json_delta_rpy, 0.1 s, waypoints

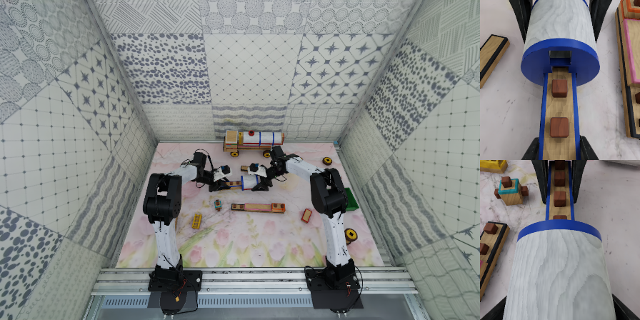R 415 -13 60, -8 78 -62, 100 8 -2, 76. L 404 116 59, 7 -80 -60, -99 -10 2, 31. Camera -112 59 894, 63 -1 -78, -1 -100 0

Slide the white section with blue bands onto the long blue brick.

{"right": {"position": {"x": -8.7, "y": 24.6, "z": 17.1}, "rotation": {"roll": 6.4, "pitch": -1.3, "yaw": 3.2}, "grip": 0.40}, "left": {"position": {"x": 0.1, "y": -15.8, "z": 15.3}, "rotation": {"roll": -5.1, "pitch": -2.0, "yaw": -2.8}, "grip": 0.00}}
